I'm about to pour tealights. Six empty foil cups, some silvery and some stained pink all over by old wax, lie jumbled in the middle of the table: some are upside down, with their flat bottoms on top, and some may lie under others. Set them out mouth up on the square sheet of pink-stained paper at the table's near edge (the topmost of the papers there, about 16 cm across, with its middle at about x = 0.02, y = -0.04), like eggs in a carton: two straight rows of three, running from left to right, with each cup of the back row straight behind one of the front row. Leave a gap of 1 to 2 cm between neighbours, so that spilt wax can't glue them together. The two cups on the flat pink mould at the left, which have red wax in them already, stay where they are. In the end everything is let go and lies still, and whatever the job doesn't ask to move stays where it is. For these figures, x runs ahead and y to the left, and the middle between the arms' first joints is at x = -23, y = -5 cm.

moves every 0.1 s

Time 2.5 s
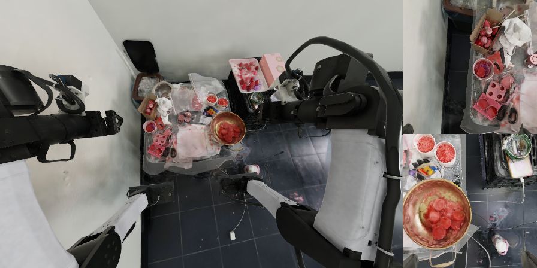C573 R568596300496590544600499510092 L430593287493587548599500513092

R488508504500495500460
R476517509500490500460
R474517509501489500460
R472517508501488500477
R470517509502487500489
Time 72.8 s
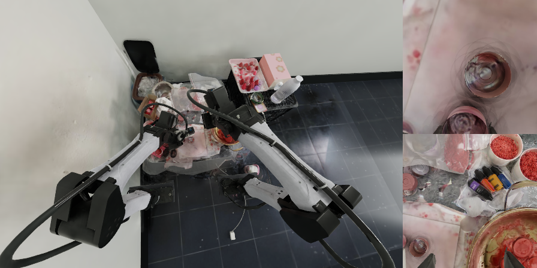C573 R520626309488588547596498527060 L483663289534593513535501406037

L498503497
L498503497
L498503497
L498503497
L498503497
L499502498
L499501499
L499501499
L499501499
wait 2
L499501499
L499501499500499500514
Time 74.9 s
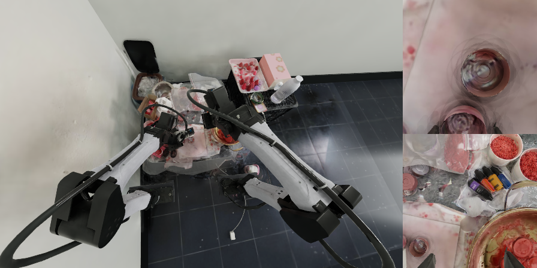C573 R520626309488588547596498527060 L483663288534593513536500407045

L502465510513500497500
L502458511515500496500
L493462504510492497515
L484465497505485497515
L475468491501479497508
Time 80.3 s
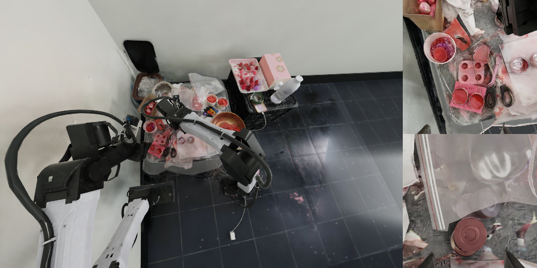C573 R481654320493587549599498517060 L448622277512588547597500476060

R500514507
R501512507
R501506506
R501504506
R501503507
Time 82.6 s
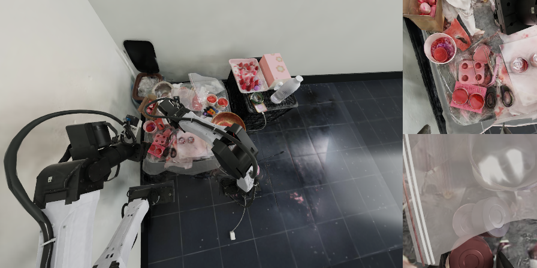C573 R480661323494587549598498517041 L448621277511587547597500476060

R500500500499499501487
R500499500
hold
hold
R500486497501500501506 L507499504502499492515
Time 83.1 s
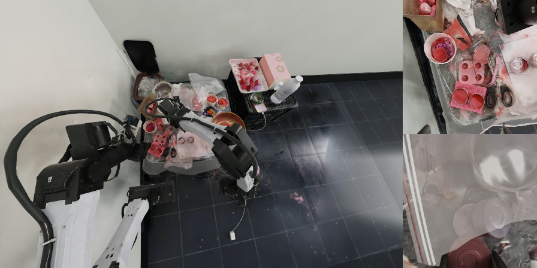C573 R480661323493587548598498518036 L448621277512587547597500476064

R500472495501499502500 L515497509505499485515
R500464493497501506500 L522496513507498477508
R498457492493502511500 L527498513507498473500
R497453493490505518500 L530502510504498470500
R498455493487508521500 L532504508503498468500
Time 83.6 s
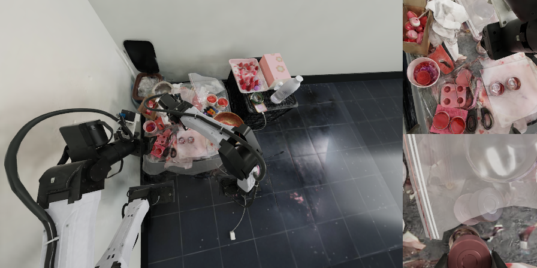C573 R482655321491591540598502517036 L453617283527577558596485476075

R499461490485509522500 L532504508503498468500
R498465487483509522500 L532504507502499467500
R498468485482509521500 L531504506501499467500
R498467485481510521500 L532504505500499467500
R498466486482510522500 L532505504500500467500
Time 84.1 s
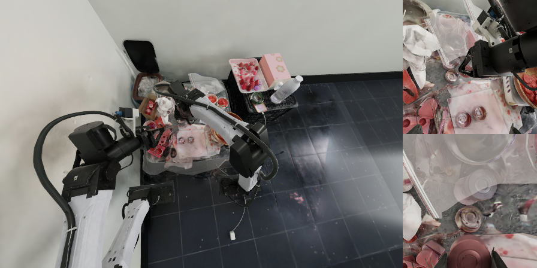C573 R485648318475595518597525499036 L463614291549552570586456473075

R498465486482511522500 L532506503499500466500
R499463485482511522500 L532508502497501466500
R498461484482511522500 L531510501495502467500
R499459484482510522500 L530511501494502467500
R499459484481510521500 L529514502493502467500
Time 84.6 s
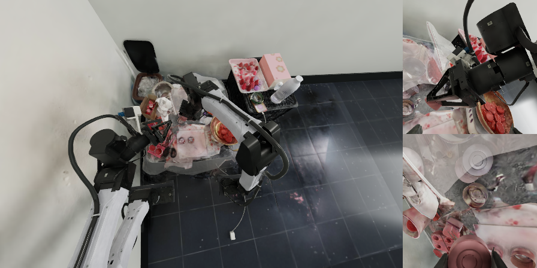C573 R488642315457590500588542477036 L473608297563518576565435461075

R499459484482510521500 L527519503491501468500
R499459484482510522500 L525525505489501468500
R500459482481509522500 L522526508489500469500
R502462479480509521500 L519529510488498470500
R503466478478508520500 L511530507485498479500
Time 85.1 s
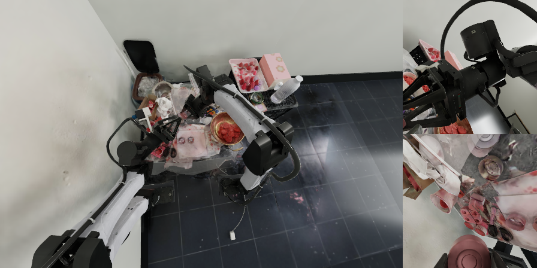C573 R489632314436576489572553455036 L484608300569488572537420452075

R504468476477508520500 L502528505484497487500
R504469476477507520500 L497518501489497493500
R504468476477507521500 L498515498493498496500
R504467478478506520500 L500516497494499498500
R503469479481505518500 L500516497494500498500
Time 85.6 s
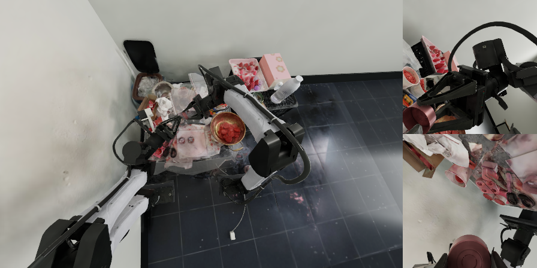C573 R492625310420557480554552434036 L484610301566488574532415459075

R502472481484503516500 L500516497494500499500
R501477483488502512500 L501517496494500499500
R501479485490501511500 L501516496495500499500
R503480485490501510500 L500516496495500499500
R504480485490502511500 L500516496495500499500
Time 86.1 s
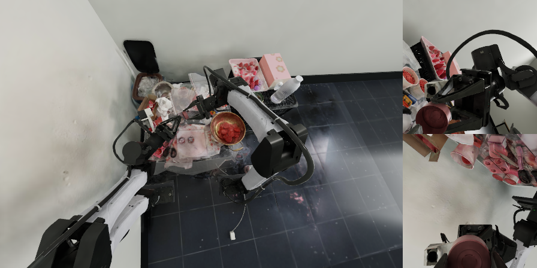C573 R492621308414544476546550426036 L484610301566488575531415458075

R504479485489502511500 L500517497494500499500
R503479485489501510500 L500518497494500499500
R502482486492501508500 L500517497494500499500
R502486487494500506500 L500517497494500500500
R502488488496500504500 L500517496495500500500
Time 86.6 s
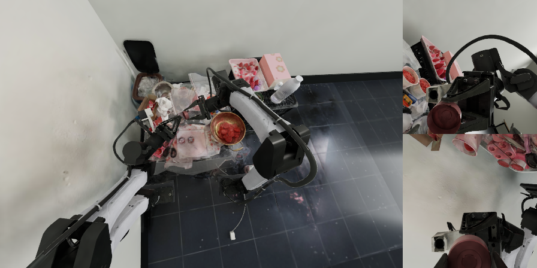C573 R493619307410536475541547422036 L484610301566488575531414459075

R502488489497500503500 L500516496495500500500
R502489489497500503500 L500515496495500500500
R502489489497500503500 L500515496495500500500
R502489489497500503500 L500515496495500500500
R502490489497500502500 L500514496496500499500
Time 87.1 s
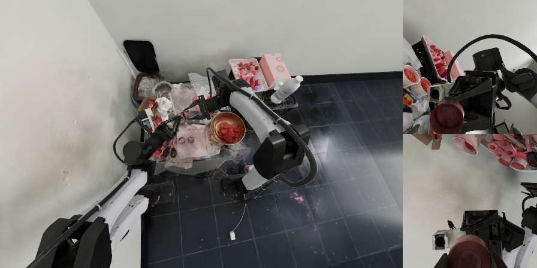C573 R493618307410535474541547422036 L484610301566489575531414460075

R502490489498500502500 L500514496496500499500
R502490489498500502500 L500515496496500500500
R502490489497500502500 L500517496494500500500
R502490489497500502500 L500517496495500500500
R502490489498500502500 L500516496495500500500
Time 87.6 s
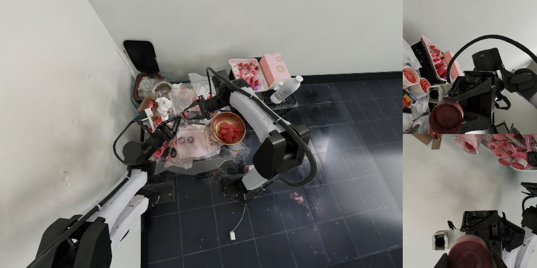C573 R493618307410535475541547422036 L484610301566488575531414459075

R502490489498500502500 L500515496495500500500
R502490489497500502500 L500515496495500500500
R502490489497500502500 L500515496495500500500
R502490490498500502500 L500514496496500500500
R502490490498500502500 L500514496496500499500
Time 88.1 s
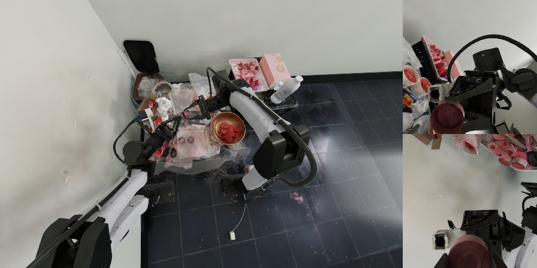C573 R493618307410535475541547422036 L484610301566488575531414459075

R502490489498500502500 L500514496496500500500
R502490489498500502500 L500515496495500500500
R502490489498500502500 L500516496495500500500
R502491489498500502500 L500515496495500500500
R502491489497500502500 L500515496496500500500
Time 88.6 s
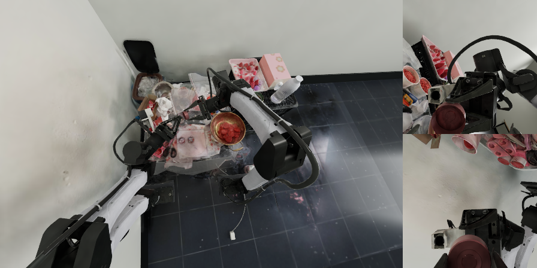C573 R493618306410535475541547422036 L484610301566488575531414459075

R501492492498500502500 L500515496496500500500
R501494493498500502500 L500515496496500500500
R501494493498500502500 L500515496495500500500
R501494493498500502500 L500515496495500500500
R501494493 L500515496496500500500
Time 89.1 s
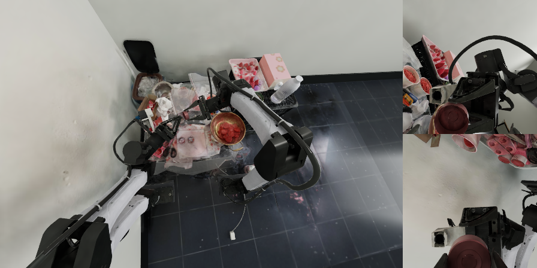C573 R493617306410535475540547421036 L484610301566488575531414459075

R501494493 L500514496496500500500
R501494494 L500515496496500500500
R501494494 L500515496496500500500
R501494494 L500515496495500500500
R501494494 L500515496495500500500
R501494494 L500515496496500500500
R501494494 L500514496496500499500
R501495495 L500514496496500500500
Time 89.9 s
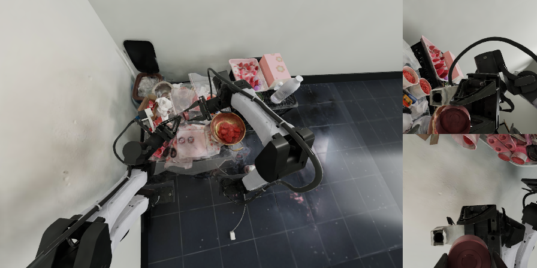C573 R493617304409534474540546421036 L484610301566488575531414459075

R500497497 L500516496495500500500
L505514500495500500500
L508512503496500499500
L509510506496500499500
L507506508
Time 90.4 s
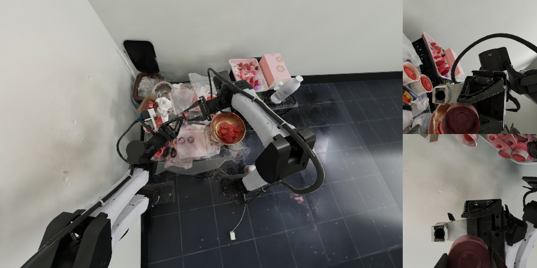C573 R493616304409533474539546421036 L486612302566489574531413461075

L505501507
L506502506
L507506505
L508506506
L507506506
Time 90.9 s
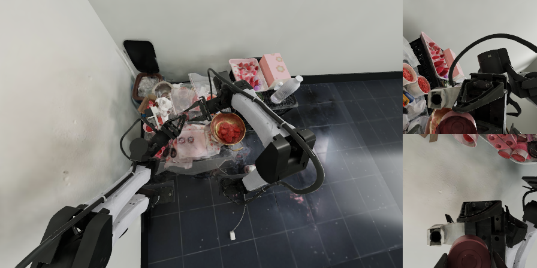C573 R493616304409533474539546421036 L489611303566489574530413461075

L504504504
L502504503
L501504502
L502504502
L502505501
L502504501
L502504501
L502504501
L502504501
L501504501
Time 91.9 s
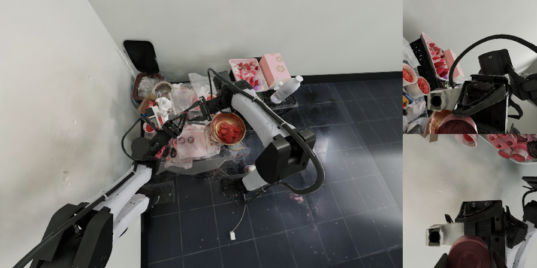C573 R493616304409533474539546421036 L490612304566490575530413461075

L501504501
L501503501
L501503501
L501503501
L501503501
L501502500
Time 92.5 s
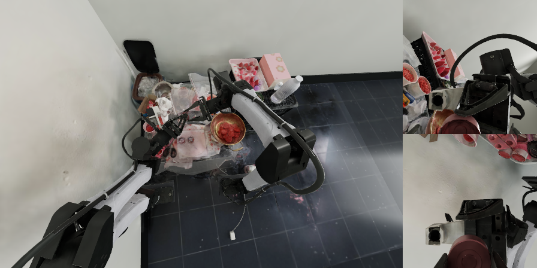C573 R493616304409533474539546421036 L490612304566490575530413462075

L501502500
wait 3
L501502500
L500502500
hold
hold
L500501500500500500460
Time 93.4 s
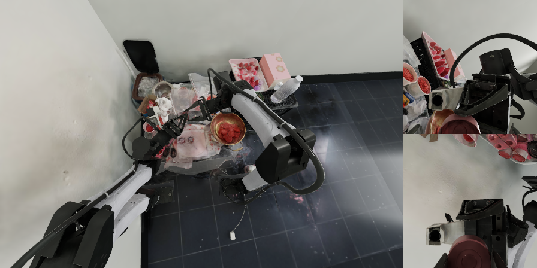C573 R493616304409533474539546421036 L490612304566490575530413462065

L500501500500500500460
L500502500500500500479
R500502501
R500502500
R500502500 L501500498
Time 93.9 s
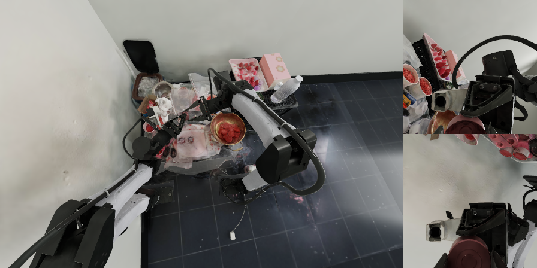C573 R493615304409532474539547421036 L489613305565490576531413462036

R500502500499500499524 L501500498500501500506
R500502500499500499524
R500502500500500499513
R500502500
R500502500
R500502500
R508500503499502499500 L489499493
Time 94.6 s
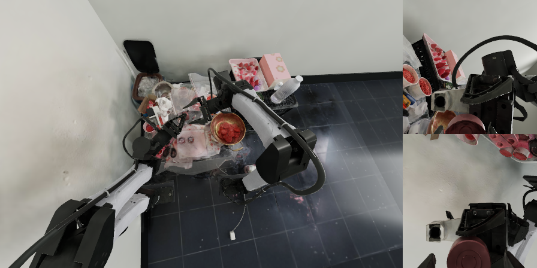C573 R493615304409532474539547421059 L489612305565490575531413462036

R517497505499505499500 L478498487
R523495506506506497500 L479506481498503509500
R526494504513505496500 L486518478494505516500
R523497499519502493500 L495522476495508522500
R522502497523500491500 L499520477499509524500
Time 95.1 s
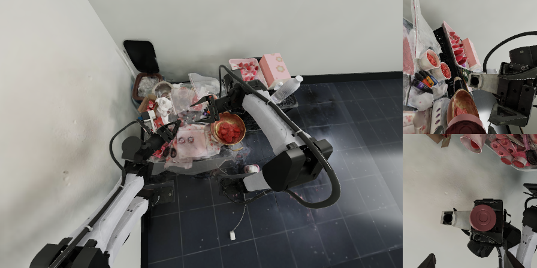C573 R501613305409537484535553423059 L484620298567510573542413473036

R521507496524499489500 L501515481502509525500
R522510495525498488500 L500509485505509526500
R522510495525497486500 L499507488506509526500
R523510496525496486500 L500507489506509526500
R523510496525495485500 L500509490505508526500
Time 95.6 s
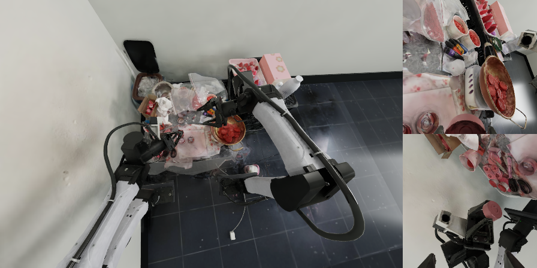C573 R509613302415552495545568442059 L484630290568539562564427475036

R524511496525495485500 L499510492505507526500
R523512496525494484500 L498512493504507527500
R524511496524494483500 L497514494503506527500
R524511496523493483500 L496515495503506527500
R525511496522493482500 L495518495501505527500
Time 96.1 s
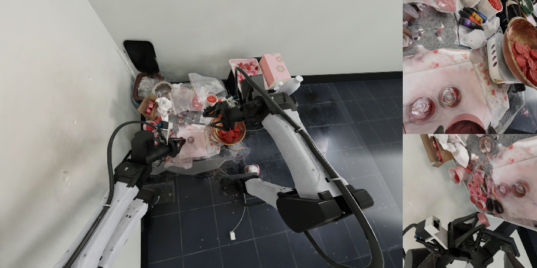C573 R516614299424565506560573467059 L486638284559562552581450469036

R525512496522492482500 L494521495499504527500
R525511496521491481500 L494522495499504527500
R526511496521491480500 L493521496499504527500
R526511496520490480500 L492521496498503527500
R526512496519490480500 L492522497498503527500
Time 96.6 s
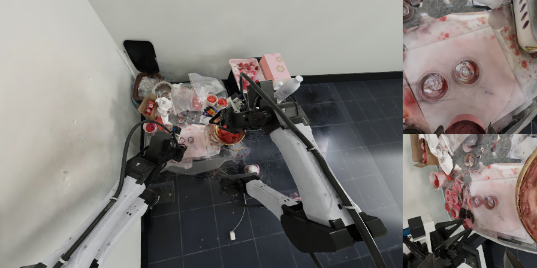C573 R524615296436575518575566493059 L487648278540582541589475463036

R526511496519490479500 L492522498498503527500
R527511496518490479500 L491527501498502525500
R527510496518489478500 L490532504499501523500
R527510495516489478500 L490523505500500516500
R527511495515489477500 L492511505502499509500
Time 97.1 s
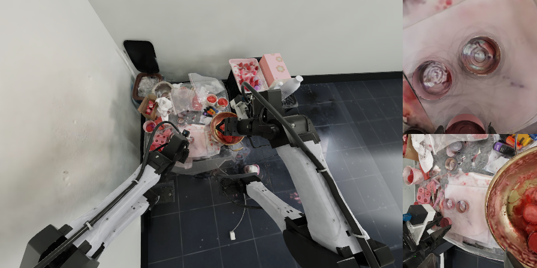C573 R531616293449581528586549515059 L486659276519592534591496459036

R527511495515488477500 L493502504502499505500
R527510495514488476500 L495502502501499503500
R526510495513488476500 L496502501
R524509496512489477500 L496502500
R520508497509491481500 L496502500
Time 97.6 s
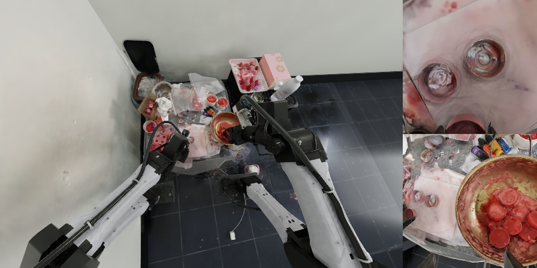C573 R540618289466585539591521534059 L485659277517592536591499459036

R517507498506492484500 L496502500
R514507499504494487500 L496502500
R513507498503495488500 L496502500
R513507498503496488500 L497502500
R513506498503496489500 L497502500
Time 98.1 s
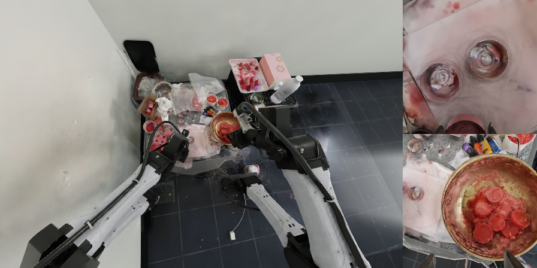C573 R544619288473586543591508542059 L485659278516592536591500460036

R513505498502497490500 L498502499
R510505499501498492500 L498502499
R507505500500498494500 L498502499
R505505500499499495500 L499502499
R504504501499499495500 L499502499
